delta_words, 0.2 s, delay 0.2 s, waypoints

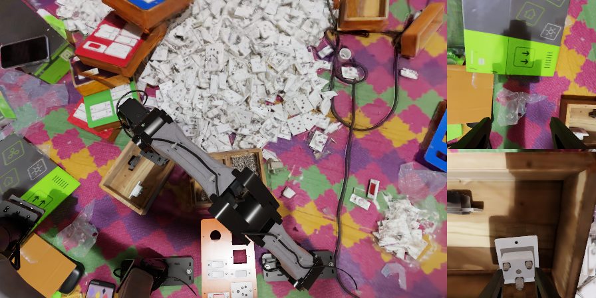R -179 719 184, -17 98 6, 50 3 87, 34. L -440 568 -17, -36 91 19, 47 0 88, 65. Camera 769, 0 97 25, 100 0 0

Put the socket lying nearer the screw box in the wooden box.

R right 3 down 19 away 2 tipaway 1 cw 1 tipright 2 close 34 L right 0 tipaway 0 close 1
